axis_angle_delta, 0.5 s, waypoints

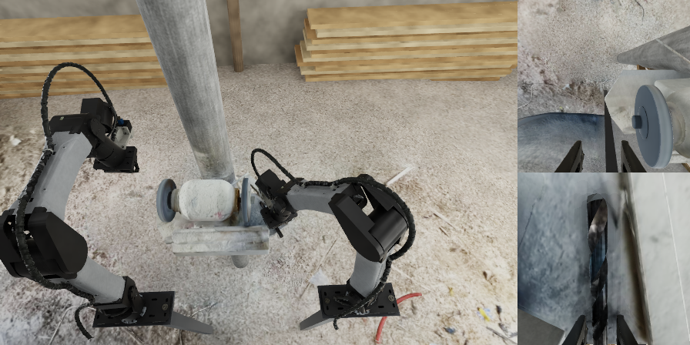R 248 -91 1220, 9 16 -98, 43 -90 -11, 26. L 344 321 1419, 22 -2 -97, -6 -100 0, 33. Camera -100 -45 2079, 53 0 -85, -3 -100 -2

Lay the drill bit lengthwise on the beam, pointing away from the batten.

right position: 0.4 0.2 0.0; rotation: 0.37 -0.92 0.15 1.2; gripper: 2.6
left position: 0.0 0.0 0.0; gripper: 3.4
